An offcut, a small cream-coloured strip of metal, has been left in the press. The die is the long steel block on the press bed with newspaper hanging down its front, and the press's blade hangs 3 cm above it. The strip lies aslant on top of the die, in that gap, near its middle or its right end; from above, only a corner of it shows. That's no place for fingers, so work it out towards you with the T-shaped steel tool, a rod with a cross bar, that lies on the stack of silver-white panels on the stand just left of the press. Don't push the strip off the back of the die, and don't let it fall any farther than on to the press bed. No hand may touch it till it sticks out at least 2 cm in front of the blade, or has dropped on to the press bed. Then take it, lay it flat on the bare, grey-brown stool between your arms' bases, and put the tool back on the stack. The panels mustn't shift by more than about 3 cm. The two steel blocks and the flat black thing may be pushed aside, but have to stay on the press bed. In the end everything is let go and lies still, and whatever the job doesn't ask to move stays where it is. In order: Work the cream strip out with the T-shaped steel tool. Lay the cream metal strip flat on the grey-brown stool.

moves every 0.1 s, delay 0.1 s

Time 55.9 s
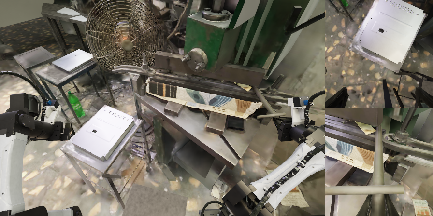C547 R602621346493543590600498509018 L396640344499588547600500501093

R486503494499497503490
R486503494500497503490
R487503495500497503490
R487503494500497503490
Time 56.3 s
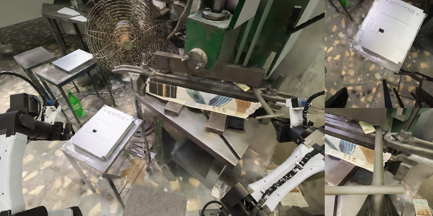C547 R600621345492544590599498510018 L396640344499588547600500501093

R486503494500497503490
R488503495500497503490
R487502495500497503490
R487502495500497503490
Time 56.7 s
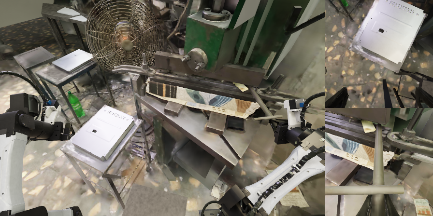C547 R597621343492544590599498510018 L396640344499588547600500501093

R488502495500497503490
R487502495500497503490
R486502494500497503490
R488502495500497503490
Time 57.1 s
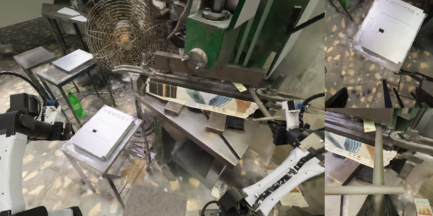C547 R596621342491544589599498511018 L396640344499588547600500501093

R487502495500497503490
R487501495501497502490
R489502495501497502490
R491501496501497503490
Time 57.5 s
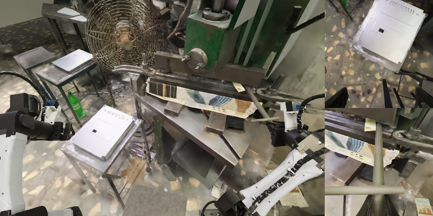C547 R593621341491544589599498511018 L396640344499588547600500501093

R494501498501497503490
R495499500501497502490
R495499500501497502490
R495499500501497502490
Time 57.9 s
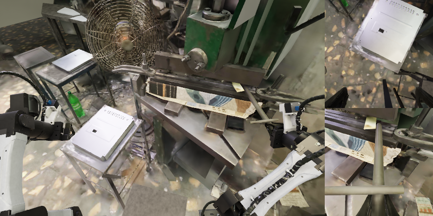C547 R593622340491545589599498511018 L396640344499588547600500501093

R495498500501497502490
R496498501501498502490
R497498501
R499498501
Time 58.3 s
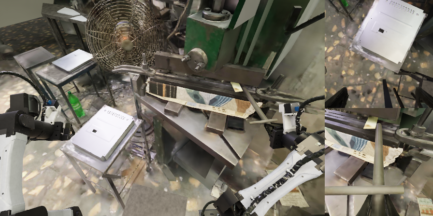C547 R592622340489544589599500512018 L396640344499588547600500501093

R500498501
R500497501
R500497501
R500497500
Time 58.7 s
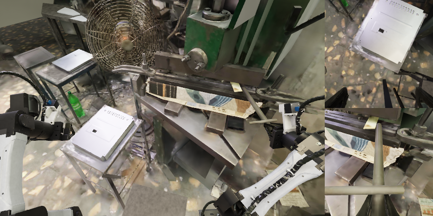C547 R592622340488544589599501513018 L396640344499588547600500501093

R501498500
R501498500
R500498501
R500498501
R500498501
R501498500
R501498500
R501498500
R500498501
R500498501
R501498500
R500498496501502499490
R498498491501504499490
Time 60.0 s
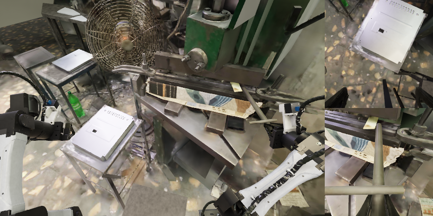C547 R592622340488544589599501512018 L396640344499588547600500501093

R495498487501506499490
R493499485501507500490
R489503485501508502490
R487506486501509504490
